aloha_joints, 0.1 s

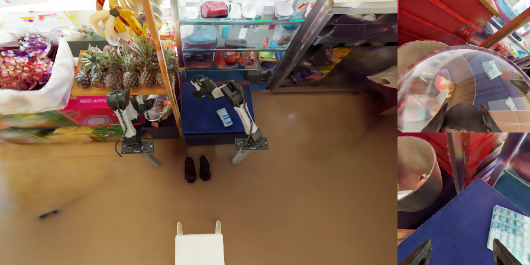R joints 36 142 81 18 -9 -7, 452 -13 218, 49 55 -67, 73 -68 -2, 70. L joints 5 120 17 73 32 -24, 348 308 268, 77 -47 -43, -14 -79 60, 40. Camera -338 -14 1498, 33 -1 -94, -3 -100 0
[0.082, 2.096, 0.296, 1.269, 0.555, -0.422, 0.43, 0.620, 2.472, 1.415, 0.307, -0.159, -0.126, 0.75]

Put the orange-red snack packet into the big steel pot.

[0.052, 2.152, 0.363, 1.371, 0.452, -0.446, 0.00, 0.597, 2.389, 1.375, 0.277, -0.183, -0.158, 0.76]
